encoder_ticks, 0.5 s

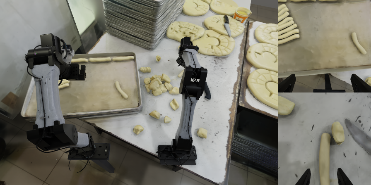R joints -7 138 123 -51 19 35, 554 -344 71, 35 -36 -87, -72 -70 0, 45. L joints 14 77 97 -85 6 10, 270 278 293, 42 0 -91, 3 -100 1, 95. Camera -174 -16 867, 53 -1 -85, 1 -100 2
1974,3622,3443,1472,2262,2450,45,2204,2928,3148,1082,2115,2167,95

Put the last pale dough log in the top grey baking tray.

1972,3648,3352,1591,2260,2451,41,2204,2928,3148,1082,2115,2167,95
